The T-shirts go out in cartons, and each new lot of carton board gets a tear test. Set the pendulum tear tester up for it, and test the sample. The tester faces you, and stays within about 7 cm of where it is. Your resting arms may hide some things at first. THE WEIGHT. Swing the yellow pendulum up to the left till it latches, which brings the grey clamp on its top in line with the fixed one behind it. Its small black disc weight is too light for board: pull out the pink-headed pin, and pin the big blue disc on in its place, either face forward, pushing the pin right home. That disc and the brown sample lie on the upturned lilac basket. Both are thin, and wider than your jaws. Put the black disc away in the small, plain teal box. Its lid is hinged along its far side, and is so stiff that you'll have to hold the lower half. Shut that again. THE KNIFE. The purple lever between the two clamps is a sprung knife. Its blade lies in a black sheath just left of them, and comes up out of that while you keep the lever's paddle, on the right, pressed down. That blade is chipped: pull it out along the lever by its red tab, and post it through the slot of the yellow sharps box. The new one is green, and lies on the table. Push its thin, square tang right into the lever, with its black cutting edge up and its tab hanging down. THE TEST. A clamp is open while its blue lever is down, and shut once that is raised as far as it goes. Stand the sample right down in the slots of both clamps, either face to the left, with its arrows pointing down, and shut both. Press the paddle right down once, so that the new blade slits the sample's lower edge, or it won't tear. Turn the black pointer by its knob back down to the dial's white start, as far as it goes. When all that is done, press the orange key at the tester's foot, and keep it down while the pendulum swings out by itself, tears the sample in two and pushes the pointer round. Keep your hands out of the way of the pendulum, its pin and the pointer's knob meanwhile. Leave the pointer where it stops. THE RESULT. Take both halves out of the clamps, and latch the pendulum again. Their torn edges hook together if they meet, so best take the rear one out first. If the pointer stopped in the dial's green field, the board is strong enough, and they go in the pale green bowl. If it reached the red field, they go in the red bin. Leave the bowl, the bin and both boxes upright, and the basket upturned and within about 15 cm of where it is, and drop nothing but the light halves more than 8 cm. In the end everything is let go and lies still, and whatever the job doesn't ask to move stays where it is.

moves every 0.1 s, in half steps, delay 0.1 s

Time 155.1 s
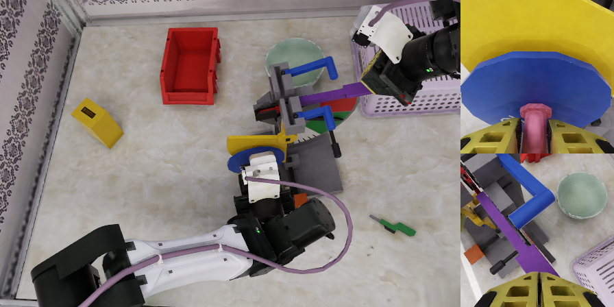C565 R534645343448579531551500586000 L489684322485538591599500516026

L502518498492502505500
L502520496490504507500
L502520496490504505500
L500516496490504505500
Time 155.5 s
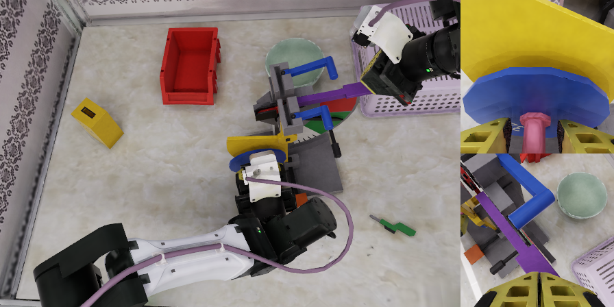C565 R534645343448579531551500586000 L489684322484536592599499517033

L502514496490504503500
L486512471492496505500
L472512444496490506500
L468510444498488506500
